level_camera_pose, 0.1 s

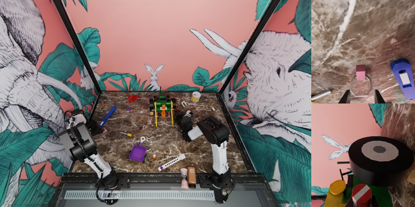R 164 789 583, -27 8 96, 0 100 -8, 18. L -380 826 423, 23 94 25, -65 -5 76, 28. Camera 880, 1 77 63, 100 -2 0
R541697396473508596500600492018 L405706356523594525435495576028

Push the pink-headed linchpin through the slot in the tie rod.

R542697396474508596500600492000 L405707355524594525435497576028
